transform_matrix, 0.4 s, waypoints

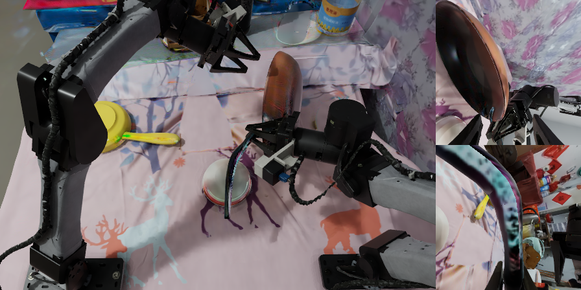R 250 -65 185, 37 90 -21, 35 7 93, 18. L 371 -58 261, -23 -89 -39, -29 -32 90, 56. Camera -78 9 722, 49 -1 -87, -2 -100 0
right matrix: -0.858 0.351 0.375 0.250 0.424 0.071 0.903 -0.065 0.291 0.934 -0.210 0.185; gripper: 0.018
left matrix: 0.930 -0.287 -0.230 0.371 -0.320 -0.323 -0.891 -0.058 0.181 0.902 -0.392 0.261; gripper: 0.056

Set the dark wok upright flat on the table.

right matrix: -0.861 0.330 0.386 0.253 0.428 0.063 0.902 -0.065 0.273 0.942 -0.196 0.189; gripper: 0.000
left matrix: 0.929 -0.288 -0.231 0.370 -0.321 -0.322 -0.891 -0.058 0.182 0.902 -0.392 0.261; gripper: 0.054
